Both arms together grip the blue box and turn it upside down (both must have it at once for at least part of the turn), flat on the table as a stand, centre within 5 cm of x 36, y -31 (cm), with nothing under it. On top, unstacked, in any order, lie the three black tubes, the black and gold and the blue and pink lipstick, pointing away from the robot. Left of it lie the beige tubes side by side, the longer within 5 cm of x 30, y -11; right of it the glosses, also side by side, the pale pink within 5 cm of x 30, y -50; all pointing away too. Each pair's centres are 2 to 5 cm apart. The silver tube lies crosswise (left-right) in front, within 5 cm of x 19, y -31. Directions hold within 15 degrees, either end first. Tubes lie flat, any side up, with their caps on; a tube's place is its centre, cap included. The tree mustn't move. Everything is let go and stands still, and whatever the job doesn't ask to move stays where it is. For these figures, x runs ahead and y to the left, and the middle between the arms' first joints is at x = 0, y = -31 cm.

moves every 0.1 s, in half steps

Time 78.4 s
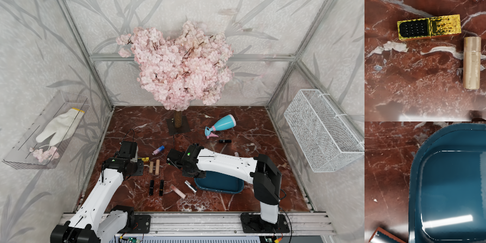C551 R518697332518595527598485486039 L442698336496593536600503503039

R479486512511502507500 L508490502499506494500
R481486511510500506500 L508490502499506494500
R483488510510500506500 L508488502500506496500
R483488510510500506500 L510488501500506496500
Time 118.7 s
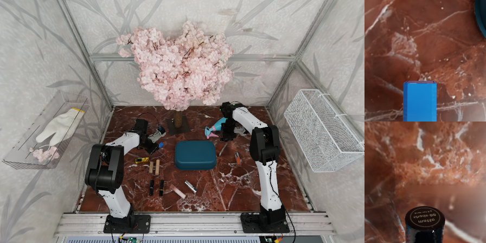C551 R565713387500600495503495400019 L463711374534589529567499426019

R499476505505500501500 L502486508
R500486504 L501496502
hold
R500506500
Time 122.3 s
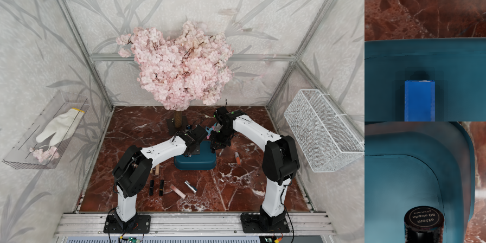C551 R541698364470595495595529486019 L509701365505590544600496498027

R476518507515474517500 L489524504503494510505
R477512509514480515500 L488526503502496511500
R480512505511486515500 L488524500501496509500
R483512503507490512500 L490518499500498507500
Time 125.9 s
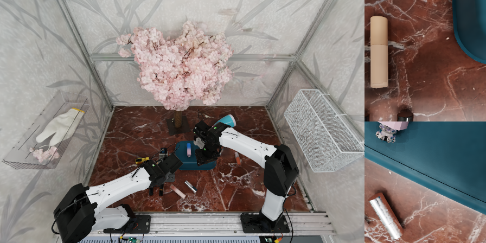C551 R523696340481598491590521538036 L477701331500590544600500499039

R477522437513466479500 L442508441
R476524440513466479500 L440510440
R478528446513468479500 L440510445
R480526458512472481500 L446510451
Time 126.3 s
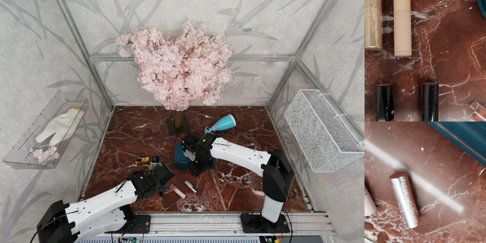C551 R517697330488599492583514554036 L470703322502589545600499498039

R487530470510476482500 L452508458
R497528488507486484500 L465506472
R497530495507488484500 L468506477
R496526498508490486500 L469506479
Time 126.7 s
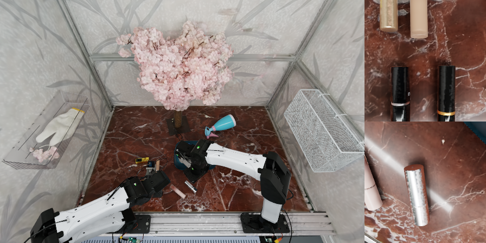C551 R513700324494600494577508563036 L465704317502589545600499499039

R493524495506488487500 L471506478
R491520496507490489500 L473504481
R491518501508490490500 L475504485
R494516501507492489500 L476504486
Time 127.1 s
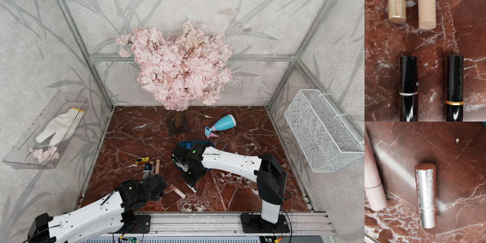C551 R511701321496600495574506567036 L463704314503589545600497499039

R494516501506492490500 L478504485
R494518501506492490500 L478504485
R501516502506494490500 L481502491
R505516504504496491500 L484502496
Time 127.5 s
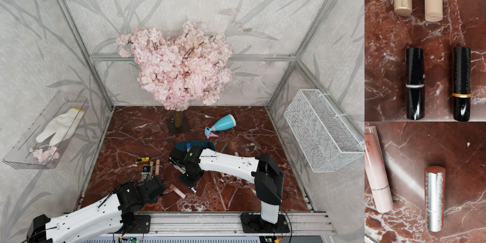C551 R509702320497600497571504570036 L461705312502589545600498499039

R505512509504498491500 L487500498
R506512510504498491500 L490500499
R507512512504498491500 L490500499
R510514508504500491500 L490500499
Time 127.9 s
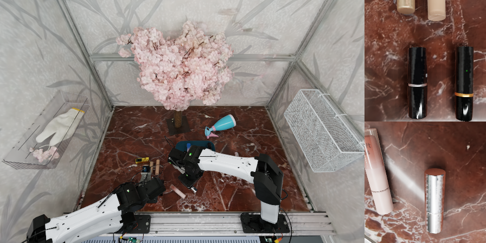C551 R509702320498600497571503570036 L461705312502589545600498499039

R510512506502500492500 L491500501
R507508505 L494500501
R505504501 L497500499
hold
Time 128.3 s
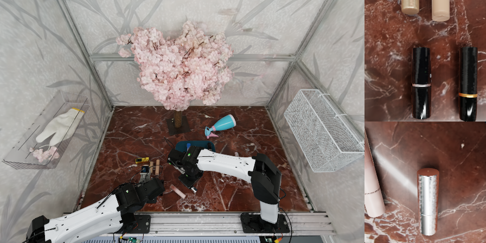C551 R510703321501600499571500570036 L460705312501589546600499500039

hold
hold
hold
R500524500500498500500 L502522511
R503548501500496500500 L502544522
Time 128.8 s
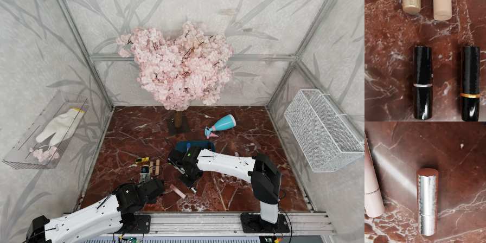C551 R510704321501600499571500571036 L459707312500589546600500501039

R503572501 L502560531
R504584500500494500500 L512560537502504496500
R498572504500496504500 L524546537504508491500
R491558505501496506500 L530536536505510488500
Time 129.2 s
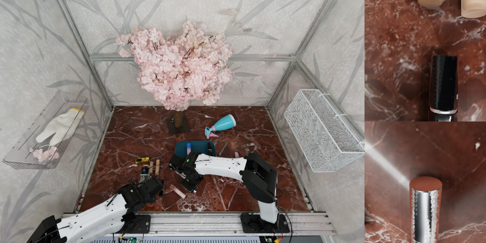C551 R512715320504600497569499573036 L456717316495589545600503504039

R490542506502498508500 L533522532505510488500
R490536503501498506500 L528520523502510492500
R497532502 L526516520502508492500
R497530499 L521516520501506490500
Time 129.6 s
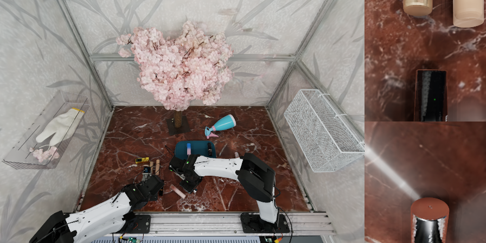C551 R510719321502600498568500573036 L457721318497589546600503502039

R499524498 L519510517501506490500
R501518497 L519504512500506493500
R502512499501500502495 L521498508500506493495
R503510498500500500495 L517498506500506493495
